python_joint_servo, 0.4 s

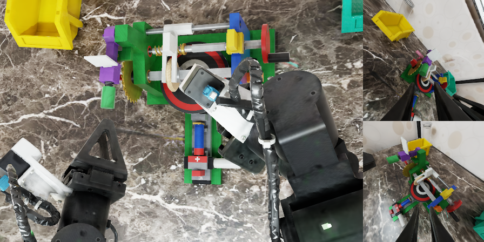R joints 22 87 61 -14 -26 -21, 363 -75 176, 47 67 -58, 82 -57 0, 22. L joints -55 80 50 -10 -50 -79, 314 91 192, 92 4 -39, 32 -67 67, 38. Camera 299 -189 692, 7 32 -95, 3 -95 -32
right.servo_j([0.384, 1.517, 1.058, -0.239, -0.461, -0.361])
right.gripper.move(0.022)
left.servo_j([-0.960, 1.395, 0.875, -0.171, -0.867, -1.376])
left.gripper.move(0.038)

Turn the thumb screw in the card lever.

left.servo_j([-0.983, 1.367, 0.708, 0.185, -0.927, -1.563])
